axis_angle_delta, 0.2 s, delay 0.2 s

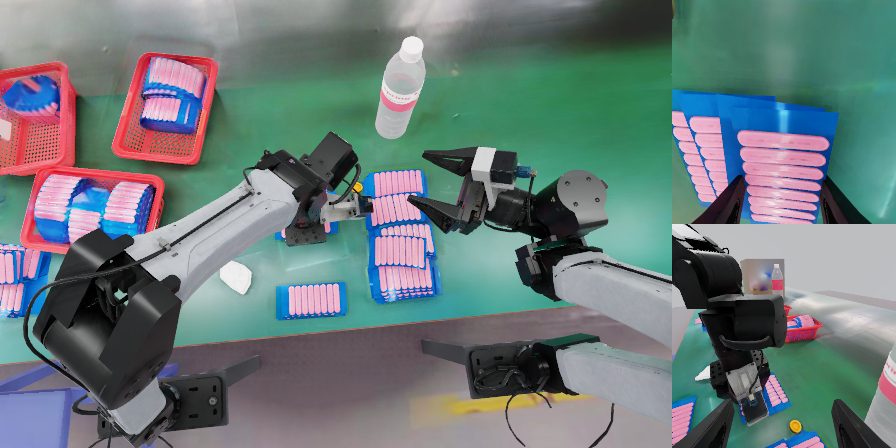R 294 -136 180, 44 90 -1, 90 -44 -2, 71. L 291 49 17, 10 2 -100, -99 -3 -10, 55. Camera 101 12 700, 25 -2 -97, -10 -100 0

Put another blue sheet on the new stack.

right position: 0.0 0.0 0.0; rotation: 0.09 -0.40 0.91 0.1; gripper: 7.2
left position: -5.9 0.1 4.8; rotation: -0.19 0.86 -0.47 3.6; gripper: 5.0
